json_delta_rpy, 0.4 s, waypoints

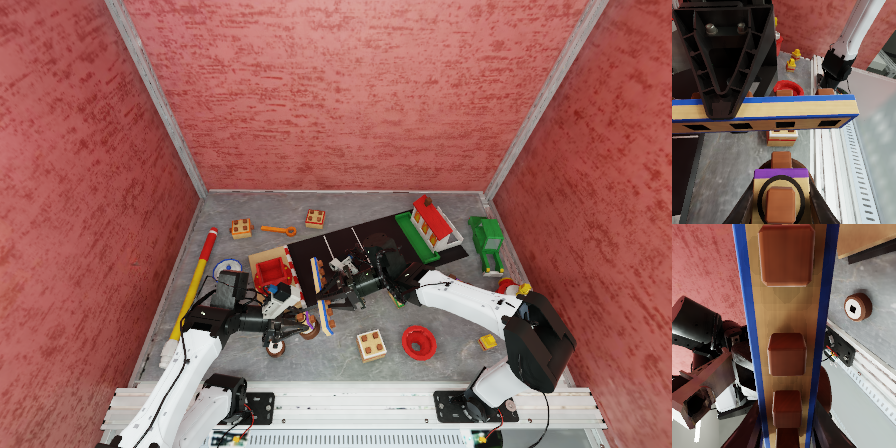R 197 78 203, -24 92 -32, -16 -36 -92, 31. L 148 125 190, 6 -93 -35, -96 -15 23, 31. Camera -119 58 886, 63 -1 -78, -1 -100 1

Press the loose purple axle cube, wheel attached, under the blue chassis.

{"right": {"position": {"x": 2.1, "y": -1.0, "z": -1.0}, "rotation": {"roll": -0.2, "pitch": 0.2, "yaw": -0.5}, "grip": 0.00}, "left": {"position": {"x": 1.9, "y": -6.7, "z": 9.0}, "rotation": {"roll": -1.2, "pitch": -0.1, "yaw": -0.5}, "grip": 0.00}}
